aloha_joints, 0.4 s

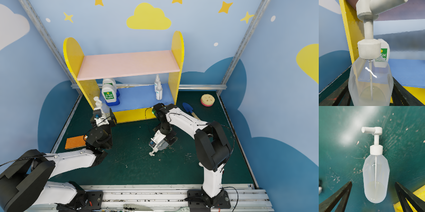R joints 35 111 85 -67 -5 -102, 285 -100 79, -9 4 -99, 70 71 -3, 92. L joints -32 85 25 67 -48 5, 369 227 235, 95 29 9, 29 -96 0, 68. Camera -52 -56 800, 63 -2 -78, -1 -100 2
[-0.554, 1.475, 0.437, 1.163, -0.832, 0.088, 0.74, 0.604, 1.944, 1.486, -1.161, -0.088, -1.782, 1.00]

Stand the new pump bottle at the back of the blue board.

[-0.553, 1.475, 0.437, 1.163, -0.832, 0.088, 0.29, 0.615, 1.974, 1.393, -1.012, -0.081, -1.764, 0.99]
